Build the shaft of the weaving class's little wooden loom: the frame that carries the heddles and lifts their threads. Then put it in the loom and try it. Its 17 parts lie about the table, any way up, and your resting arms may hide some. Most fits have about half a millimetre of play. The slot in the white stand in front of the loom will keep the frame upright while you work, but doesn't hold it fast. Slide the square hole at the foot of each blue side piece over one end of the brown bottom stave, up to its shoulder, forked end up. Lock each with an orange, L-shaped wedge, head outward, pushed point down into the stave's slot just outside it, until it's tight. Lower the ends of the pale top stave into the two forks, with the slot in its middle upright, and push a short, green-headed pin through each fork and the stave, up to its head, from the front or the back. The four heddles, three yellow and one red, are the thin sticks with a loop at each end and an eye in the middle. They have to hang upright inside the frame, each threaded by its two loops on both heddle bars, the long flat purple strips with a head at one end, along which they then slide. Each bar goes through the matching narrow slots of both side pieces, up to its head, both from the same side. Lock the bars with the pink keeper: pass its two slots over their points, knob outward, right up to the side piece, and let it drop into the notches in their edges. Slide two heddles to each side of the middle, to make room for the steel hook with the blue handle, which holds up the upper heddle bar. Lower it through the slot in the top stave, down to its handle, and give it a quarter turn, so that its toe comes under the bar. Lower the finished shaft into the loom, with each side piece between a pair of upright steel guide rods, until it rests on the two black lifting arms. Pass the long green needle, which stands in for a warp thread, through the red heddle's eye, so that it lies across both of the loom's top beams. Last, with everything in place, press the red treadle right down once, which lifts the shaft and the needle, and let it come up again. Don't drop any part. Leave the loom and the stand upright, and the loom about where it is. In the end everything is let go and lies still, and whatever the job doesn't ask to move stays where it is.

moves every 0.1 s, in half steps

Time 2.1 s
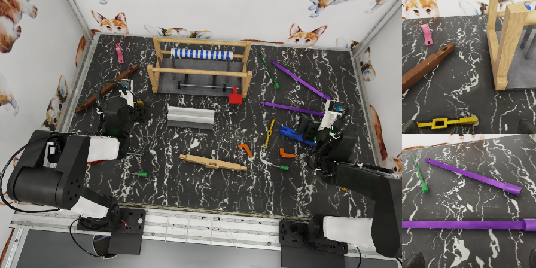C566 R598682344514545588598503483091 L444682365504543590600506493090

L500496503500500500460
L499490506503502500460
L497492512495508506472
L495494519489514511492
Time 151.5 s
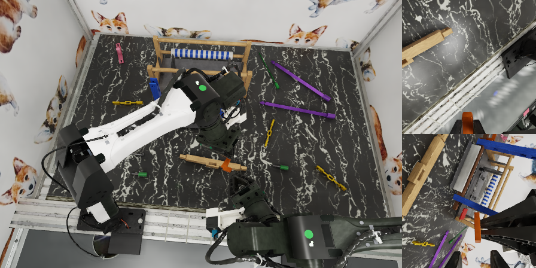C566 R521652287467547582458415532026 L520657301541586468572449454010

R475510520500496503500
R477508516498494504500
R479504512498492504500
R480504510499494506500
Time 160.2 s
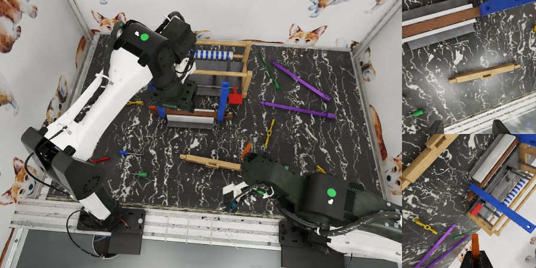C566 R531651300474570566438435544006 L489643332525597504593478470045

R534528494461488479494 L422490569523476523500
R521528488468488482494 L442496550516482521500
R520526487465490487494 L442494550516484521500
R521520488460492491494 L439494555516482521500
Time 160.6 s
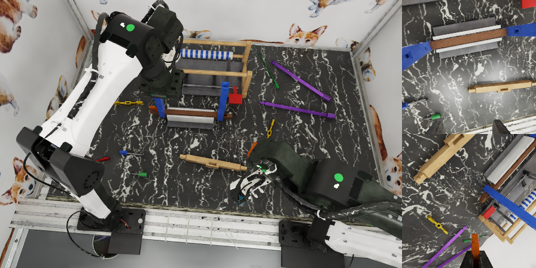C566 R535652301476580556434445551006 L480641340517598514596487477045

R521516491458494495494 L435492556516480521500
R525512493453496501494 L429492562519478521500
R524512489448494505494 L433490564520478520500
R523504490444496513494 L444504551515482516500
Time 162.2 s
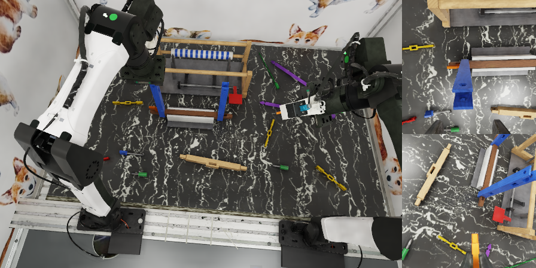C566 R553634324436574520481459589006 L467642351505597524600497491045

R509458538475518560494 L493504508504496505500
R511464550478516560494 L492506506504496505500
R511470557480516559494 L492504506504496505500
R506476546484512551494 L493504508504498505500
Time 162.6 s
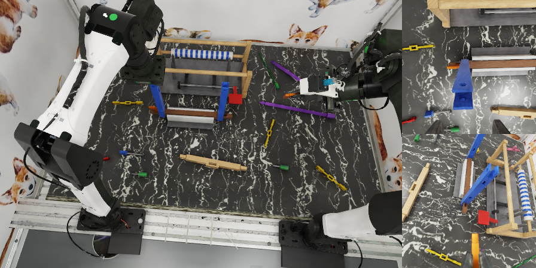C566 R559630334423559525500460592006 L467642351505597524600497491045

R498498550480510549494 L492504506504498505500
R492516555476510547494 L492506506504496505500
R490526556472508545494 L492506506504496505500
R471544548470504536494 L492506506504496505500
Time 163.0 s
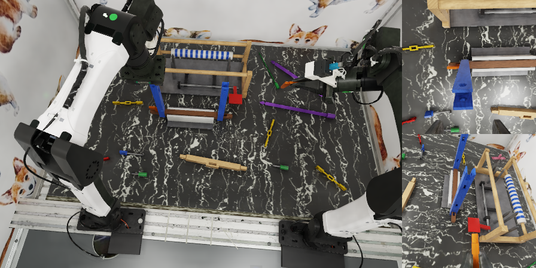C566 R560633344417548527510465593006 L467642351505597524600497491045

R455554537469500529494 L492506506504498505500
R442564530469498522494 L492506506504498505500
R446554519472496519494 L492502506504498505500
R445560515473498514494 L494500505504498505500
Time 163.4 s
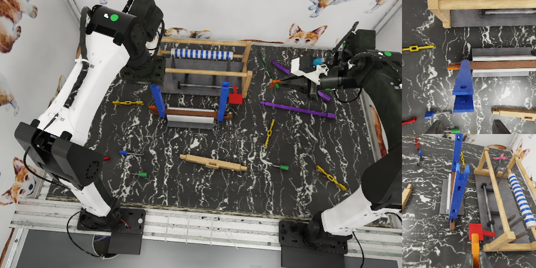C566 R554640349414546524512473596006 L467642352505597524600497491045

R447568513472498509494 L494500505504498505500
R440580514469498506494 L494500505
R453572508472500504494 L494500505
R452576504470500503494 L495500504
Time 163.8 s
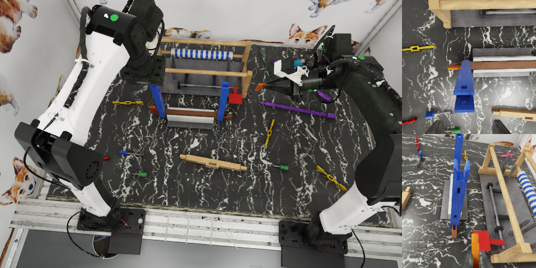C566 R546648352414547520511479597006 L467642352504597524600498491045

R448576502472500504494 L495500504
R436584502471498505494 L495500504
R428594495468498505494 L497500502
R429590494469500506494
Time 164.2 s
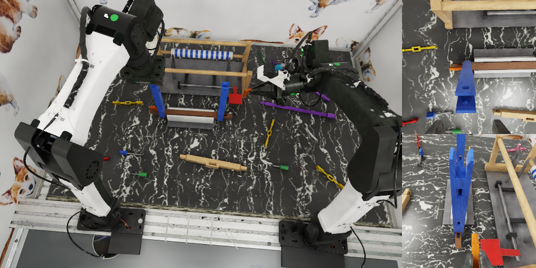C566 R537658353414548515509486599006 L467642352504597525600498491045

R438580492472500506494
R459556493478500504494
R465550491479500506494
R467548487481500505494
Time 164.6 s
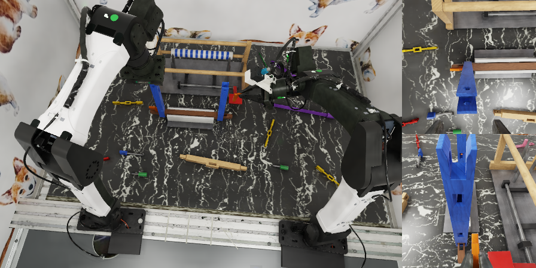C566 R531663354413548514510490599006 L466642352503597525600499491045

R465554481478498504494
R470550481478496504494
R479550483480498503494
R486550485482498503494
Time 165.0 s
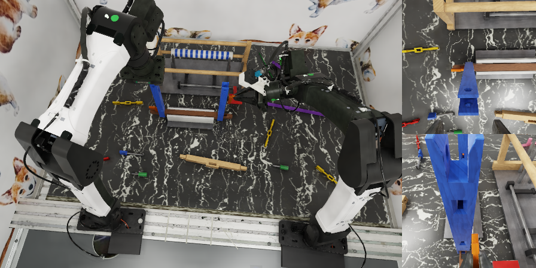C566 R528666354413547512510492599006 L466643353502597525600500491045

R488550484484498502494
R488548481484496502494
R488546479483496501494
R490548477481496502494
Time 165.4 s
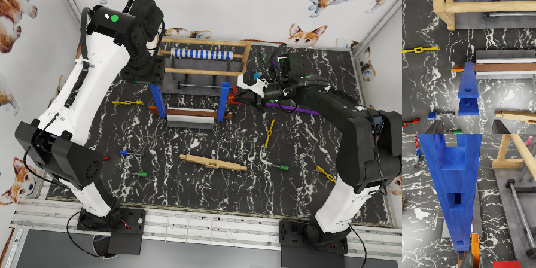C566 R527668354412547513510491599006 L466643353502597525600500491045

R492550476481496502494
R493550475481496502494
R493544475481496502494
R492536476481496502494
